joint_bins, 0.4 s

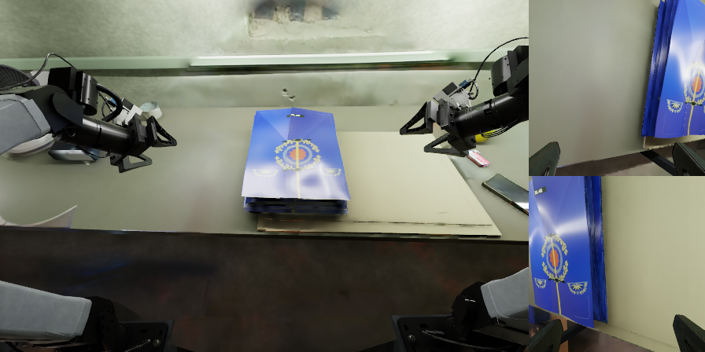R joints -17 93 80 -58 -36 1, 368 -342 189, 43 48 -77, -7 -83 -56, 92. L joints 5 85 72 -48 30 -16, 362 277 191, 45 -46 -76, 8 -83 55, 92. Camera -50 10 554, 66 3 -75, -1 -100 -5

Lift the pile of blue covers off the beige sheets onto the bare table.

130 152 113 170 97 154 255 119 152 106 191 154 90 255
